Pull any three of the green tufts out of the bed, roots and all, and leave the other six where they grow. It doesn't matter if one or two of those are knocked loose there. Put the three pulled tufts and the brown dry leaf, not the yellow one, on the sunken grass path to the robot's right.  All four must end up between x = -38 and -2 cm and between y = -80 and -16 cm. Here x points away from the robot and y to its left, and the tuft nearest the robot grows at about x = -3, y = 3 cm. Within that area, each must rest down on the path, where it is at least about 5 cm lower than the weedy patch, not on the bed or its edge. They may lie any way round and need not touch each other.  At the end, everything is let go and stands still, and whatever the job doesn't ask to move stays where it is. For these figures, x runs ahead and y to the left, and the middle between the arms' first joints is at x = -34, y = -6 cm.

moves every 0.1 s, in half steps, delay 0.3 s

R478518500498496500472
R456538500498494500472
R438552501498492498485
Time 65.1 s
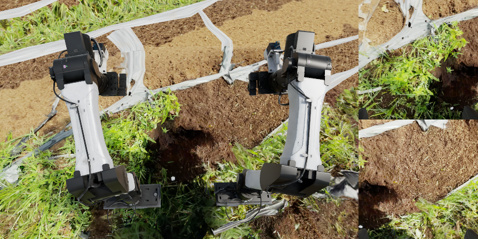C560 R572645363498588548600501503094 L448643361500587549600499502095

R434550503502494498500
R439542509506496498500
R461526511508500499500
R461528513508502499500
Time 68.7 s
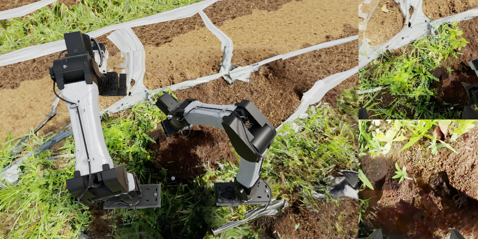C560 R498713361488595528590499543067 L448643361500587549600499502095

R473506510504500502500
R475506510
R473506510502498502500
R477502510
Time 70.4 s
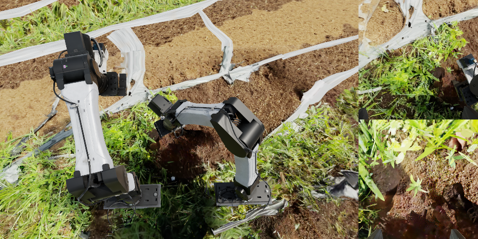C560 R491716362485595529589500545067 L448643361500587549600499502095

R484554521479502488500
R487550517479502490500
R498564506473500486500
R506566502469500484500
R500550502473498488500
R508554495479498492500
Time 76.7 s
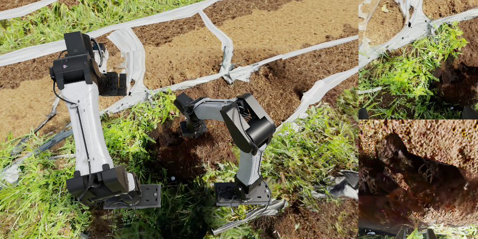C560 R520725358500600508598499519022 L447643361500587549600499502095

R561502485502520502490
R559502485502520502490
R563506485504522502490
R578510476502526502490
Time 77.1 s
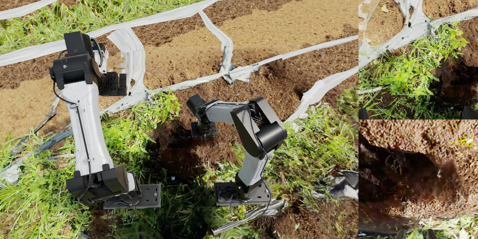C560 R530725356501600509600499507022 L447643361500587549600499502095

R561508481502520502490
R557506483502518502490
R561508483502518502490
R578512476500522502490
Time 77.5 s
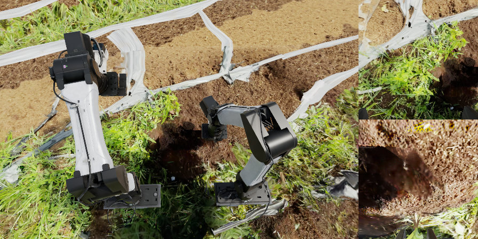C560 R542726353502600508600499494022 L447643361500587549600499502095

R559510479500516502490
R552510478502512502490
R556512477502512504490
R574514472502518504490
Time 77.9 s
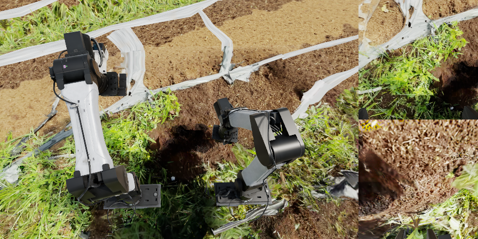C560 R553727351503600508598498479022 L447643361500587549600499502095

R553512480500512504490
R547512480500510504490
R553514480502510504490
R572518470500518504490
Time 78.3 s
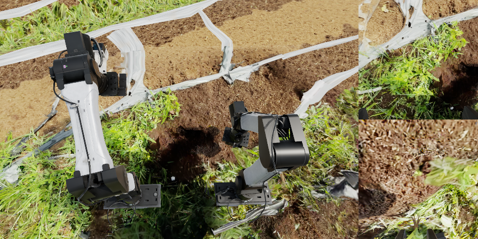C560 R564729347505600507594498467022 L447643361500587549600499502095

R550514474500512504490
R545514480502508504490
R550518478502510504490
R568522470500516504490
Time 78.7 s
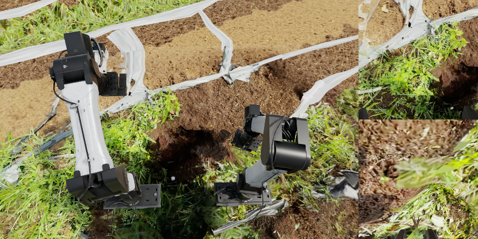C560 R575730344505600506590498456022 L447643361500587549600499502095

R546520474498510504490
R542522475498508506490
R548522476500510506490
R568524472500518504490
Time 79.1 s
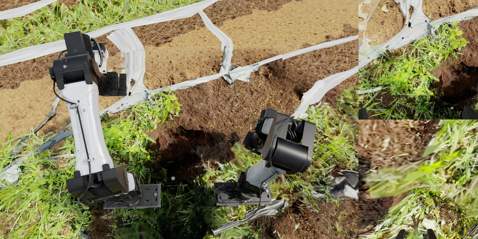C560 R586732341506600506584498445022 L447643361500587549600499502095

R547516484502510504490
R548512494504506502490
R550512498504506502490
R554514492504510502490
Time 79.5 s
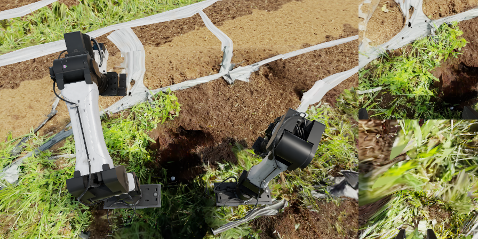C560 R595735336505600503577498436022 L447643361500587549600499502095

R547514490504510502490
R534510495504506502490
R526510498504504502490
R520510500504502504490
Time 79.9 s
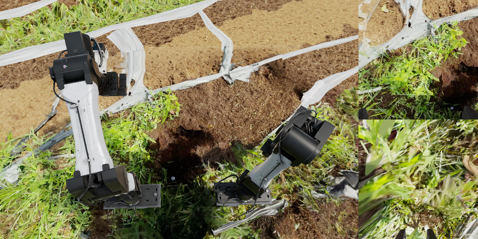C560 R603736334505600503572498431022 L447643361500587549600499502095

R516510499502502504490
R512508499
R510508501504502504490
R510508499
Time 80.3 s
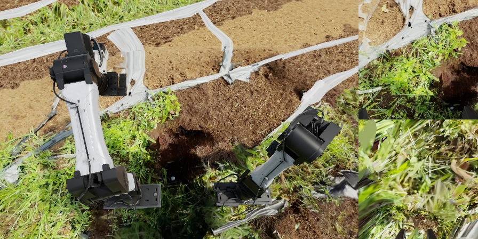C560 R610738332506600502568498427022 L447643361500587549600499502095

R512508499502502504490
R506506502
R500506504
R494506502
